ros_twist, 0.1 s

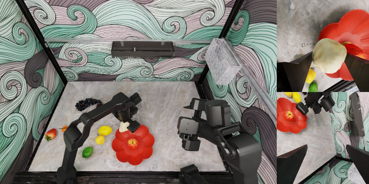R 164 -242 381, 70 29 -65, 71 -19 68, 86. L 282 16 109, 0 0 -100, -71 -70 0, 61. Camera -128 -56 894, 65 0 -76, -1 -100 0

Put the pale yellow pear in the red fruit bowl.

right_twist: {linear: {x: 0.000, y: 0.000, z: 0.000}, angular: {x: 0.00, y: 0.00, z: 0.00}}
right_gripper: {position: 0.085}
left_twist: {linear: {x: -0.054, y: -0.100, z: -0.019}, angular: {x: 0.02, y: 0.05, z: -0.02}}
left_gripper: {position: 0.020}
